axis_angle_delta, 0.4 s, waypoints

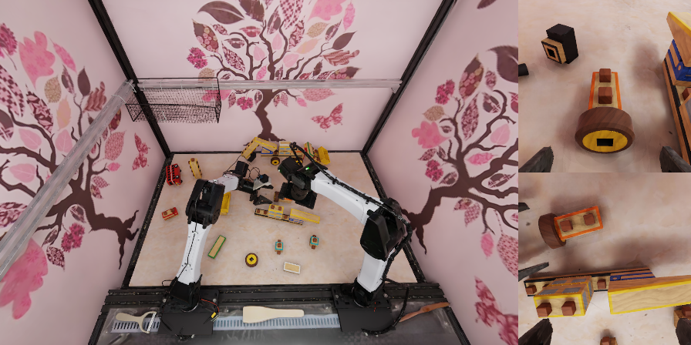R 329 -96 149, 23 -3 -97, -35 -93 -6, 90. L 431 -1 42, -12 -91 -40, -99 12 1, 79. Camera -123 63 887, 63 -1 -77, -2 -100 0

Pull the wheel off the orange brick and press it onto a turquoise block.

right position: 0.0 0.0 0.0; gripper: 9.2
left position: -0.3 -2.4 -1.2; rotation: 0.90 -0.04 0.44 0.4; gripper: 8.0
